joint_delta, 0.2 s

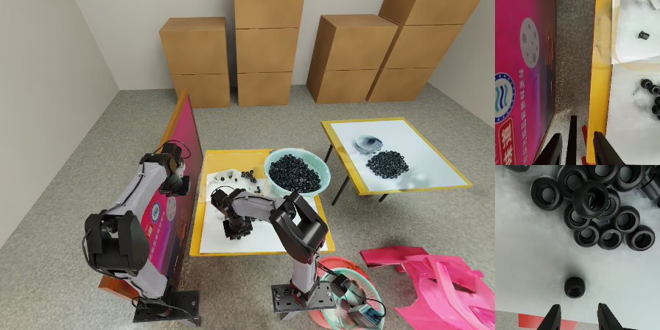R joints 44 102 67 -56 2 32, 216 -18 39, 0 -3 -100, 22 -98 3, 34. L joints -5 94 84 -66 -1 -6, 349 204 160, 24 0 -97, 1 -100 0, 30. Camera -130 -35 831, 67 -4 -74, -6 -100 0

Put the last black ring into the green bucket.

R504478464555503534501 L504473486519503512501
